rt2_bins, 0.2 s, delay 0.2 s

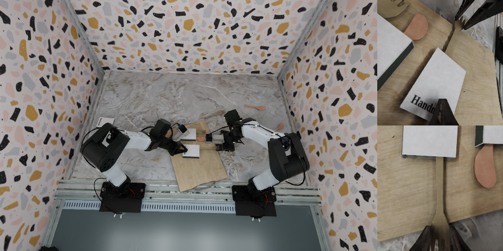R 219 -144 34, -3 42 -91, 100 5 -2, 24. L 198 22 40, -2 -80 -60, -75 -39 54, 0. Camera -190 14 960, 50 -1 -87, 2 -100 2

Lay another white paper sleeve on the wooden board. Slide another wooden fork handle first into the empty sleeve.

0 128 133 128 128 128 128 227 128 128 128 128 128 128 255
